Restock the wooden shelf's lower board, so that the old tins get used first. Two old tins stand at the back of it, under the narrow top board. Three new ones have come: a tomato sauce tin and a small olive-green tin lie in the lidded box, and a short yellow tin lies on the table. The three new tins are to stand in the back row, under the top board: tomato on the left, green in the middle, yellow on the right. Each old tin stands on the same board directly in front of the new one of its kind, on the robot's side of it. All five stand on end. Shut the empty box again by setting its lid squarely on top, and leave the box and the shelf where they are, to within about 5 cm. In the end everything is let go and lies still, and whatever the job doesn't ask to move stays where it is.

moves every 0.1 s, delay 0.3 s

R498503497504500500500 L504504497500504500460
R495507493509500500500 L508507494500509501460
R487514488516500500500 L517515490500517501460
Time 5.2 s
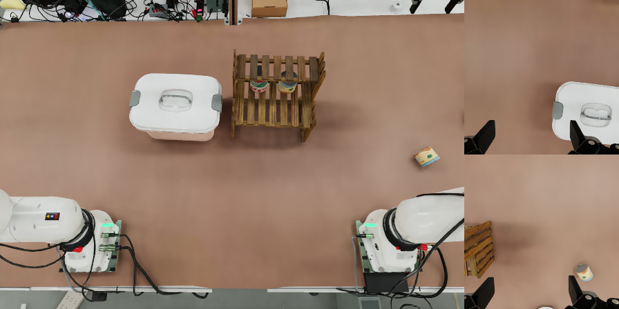C571 R633650401502599490600498496090e632597291 L385646411504600505600496505090e370596291

R478519478521500500500 L526521487501524501474
R463526466528502500500 L536530483501531501489
R453531457532504499500 L543535477502536501500
R446537449534506498500 L548539473502540502500
R445541445535508497500 L549541471502542501500
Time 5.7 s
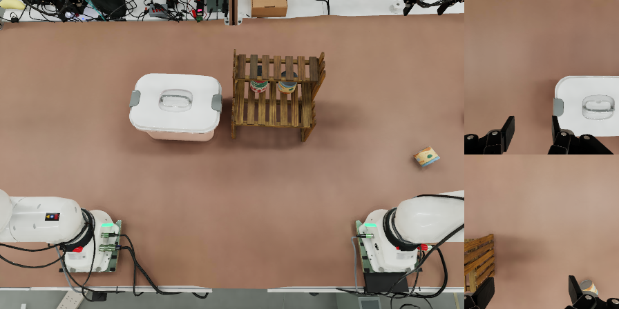C571 R629655404501600504600499496090e631595281 L389651410504600503599497490049e371596290

R444541443533510496500 L549542471501542501500
R444539445531512496500 L548542473501542501500
R442536450529512495500 L547542475501542501500
R442534457528512495500 L547541475501542501500
R444536468527509494500 L547541476501542501500
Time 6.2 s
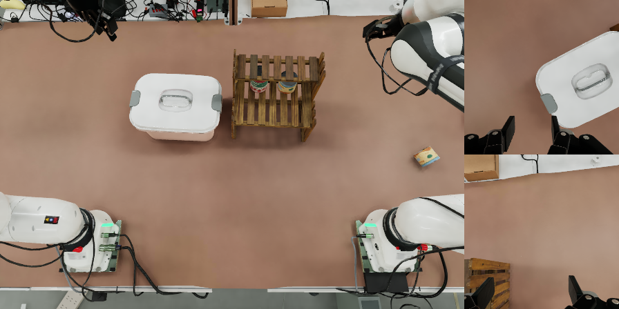C571 R606669393505590543599500488090e628596249 L408667403502600500582498443049e373595287

R446538477527506494500 L547541477502543501500
R448540488527502494500 L548542478502542501500
R448541496527499493500 L548544480501542501500
R449543501526496493500 L543539483501537501500
R451544505527494493500 L537535487501532501500
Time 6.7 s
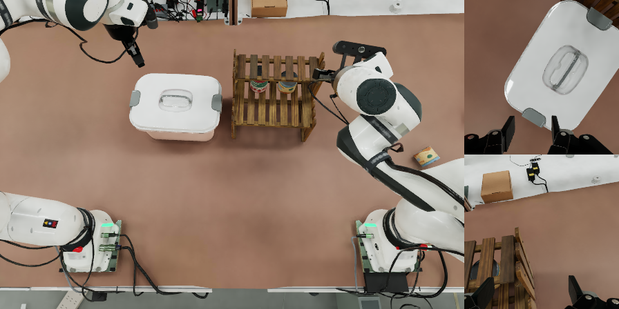C571 R576686378513572568598501480090e613606232 L426684393501600499543499410049e376596286

R461536508525494494500 L529527490502526501500
R469527510524495494500 L523521492502521502500
R476519509521496495500 L514512496502514502500
R477516505519495497500 L507505499502509502500
R484506505515497498500 L502501503502506501500
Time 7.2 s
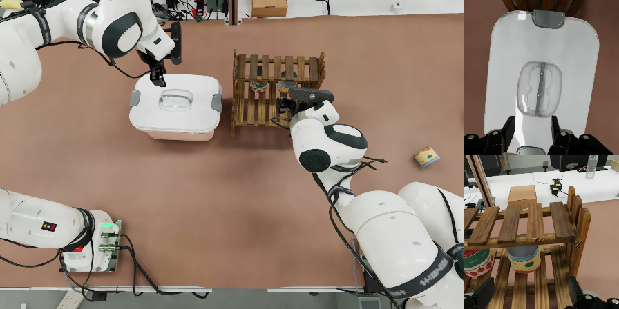C571 R553708375508554584599502489090e586624226 L442697385502600498503498400049e379596289

R491498507512498499500 L499499504503504501500
R496490509509500500500 L499499505503503501500
R498488509506500501500 L498499504502503501500
R498489508505500502500 L499499502502502501500
R498490507504500502500
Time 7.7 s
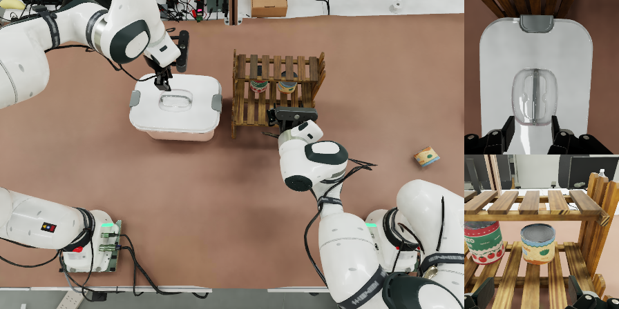C571 R547717374507542591600498494090e575645219 L445700384501600498495498400049e380597290

R499491507504500502500
R499492507504500501500
R500494505503500500500
R500496503
hold
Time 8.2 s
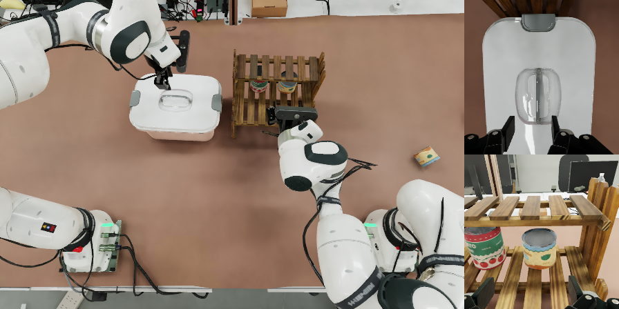C571 R547715375506539592600499494090e574648218 L445699385500600500493500400049e380597290

hold
R500502498
R500502498
R500502498
R500502498
